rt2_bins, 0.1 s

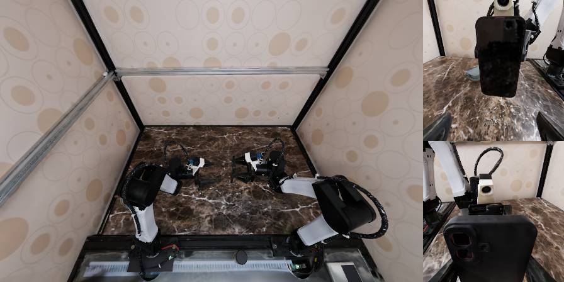R 290 -52 182, 10 99 -5, 99 -10 -4, 74. L 292 51 137, 5 -100 -1, -100 -5 5, 93. Camera -60 61 798, 64 -1 -77, -1 -100 1

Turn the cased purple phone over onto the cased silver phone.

0 134 111 123 112 131 111 168 128 132 129 128 127 128 0
